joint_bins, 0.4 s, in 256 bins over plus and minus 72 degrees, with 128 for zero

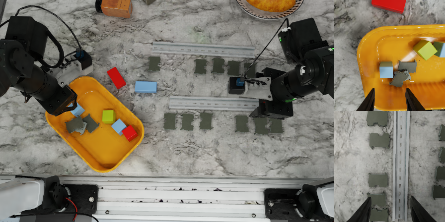R joints 15 81 53 -54 -22 -72, 228 -176 81, 1 39 -92, 100 -3 0, 54. L joints -4 78 56 -64 5 40, 230 275 97, 7 -9 -99, -69 -72 2, 43. Camera 7 -6 712, 30 6 -95, 2 -100 -5

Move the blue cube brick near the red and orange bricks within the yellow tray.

128 128 128 128 128 128 149 128 128 126 130 128 128 118
